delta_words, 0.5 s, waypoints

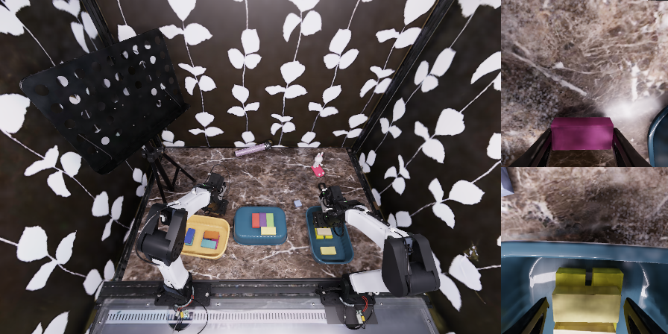R 337 862 371, -1 98 21, 100 0 4, 73. L -139 874 437, 6 98 21, 97 0 -26, 61. Camera 899, 1 78 62, 100 -2 0

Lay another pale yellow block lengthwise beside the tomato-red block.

R down 2 near 1 tipnear 1 close 1 L right 0 close 10
